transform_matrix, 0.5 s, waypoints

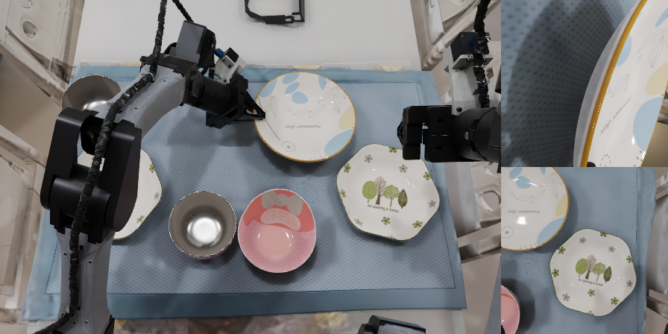R 274 -267 311, 48 2 -88, 3 -100 0, 93. L 429 -42 70, -1 -80 -60, 3 -60 80, 4. Camera -1 0 850, 38 -3 -92, -1 -100 3
right matrix: 0.878 0.033 0.477 0.274 0.028 -0.999 0.017 -0.267 0.477 -0.001 -0.879 0.311; gripper: 0.093
left matrix: 1.000 0.026 -0.006 0.429 0.011 -0.601 -0.799 -0.042 -0.025 0.799 -0.601 0.070; gripper: 0.004

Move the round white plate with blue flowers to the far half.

left matrix: 1.000 0.005 -0.009 0.431 -0.004 -0.579 -0.815 -0.045 -0.010 0.815 -0.579 0.072; gripper: 0.000
